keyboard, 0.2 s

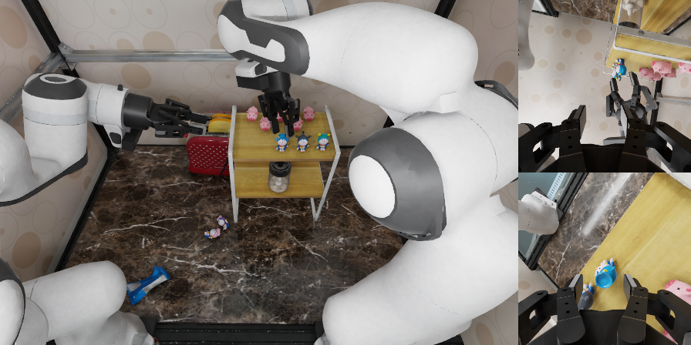R 61 501 567, 18 93 -33, -59 37 71, 48. L -138 433 510, 96 28 3, -8 17 98, 41. Camera 892, 0 77 64, 100 0 0

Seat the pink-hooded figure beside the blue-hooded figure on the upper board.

R> d4 r10 w1
